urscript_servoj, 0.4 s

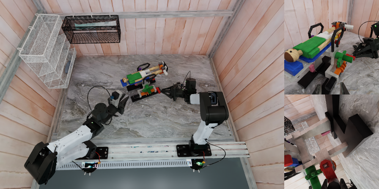R joints 0 104 42 24 -63 77, 371 -153 83, 35 89 -29, -45 -11 -88, 16. L joints -39 55 20 29 1 0, 266 86 208, 76 -64 -11, -64 -77 0, 24. Camera -148 -5 966, 49 0 -87, -2 -100 -1
servoj([-0.0010, 1.8191, 0.7385, 0.4103, -1.0919, 1.3376]) # right
rq_move(212) # right
servoj([-0.6755, 0.9529, 0.3427, 0.5069, 0.0174, 0.0078]) # left
rq_move(189) # left

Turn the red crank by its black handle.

servoj([0.0171, 1.8340, 0.8127, 0.4627, -1.0938, 1.3521]) # right
rq_move(222) # right
servoj([-0.6691, 0.9543, 0.3480, 0.5074, 0.0268, 0.0084]) # left
rq_move(188) # left
